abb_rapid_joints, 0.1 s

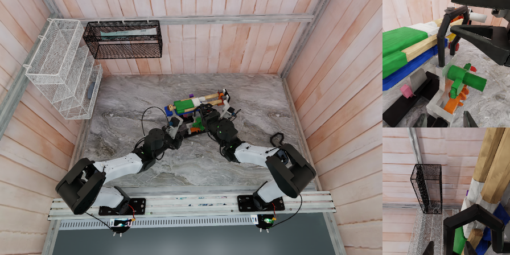R joints 38 86 34 52 12 89, 368 -59 220, 90 45 0, 0 -1 -100, 29. L joints -42 79 30 34 1 0, 302 28 160, 70 -66 -27, -68 -73 0, 35. Camera -148 -5 966, 49 0 -87, -2 -100 -1
T_ROB_R: MoveAbsJ [37.9,85.9,34.4,52.1,11.9,89.2], vmax, fine, tool0;
T_ROB_R: g_MoveTo 29.3;
T_ROB_L: MoveAbsJ [-41.9,78.7,29.9,34.0,0.9,0.4], vmax, fine, tool0;
T_ROB_L: g_MoveTo 35.0;

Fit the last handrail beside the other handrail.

T_ROB_R: MoveAbsJ [38.6,84.0,33.3,52.8,12.4,88.7], vmax, fine, tool0;
T_ROB_R: g_MoveTo 30.2;
T_ROB_L: g_MoveTo 33.9;
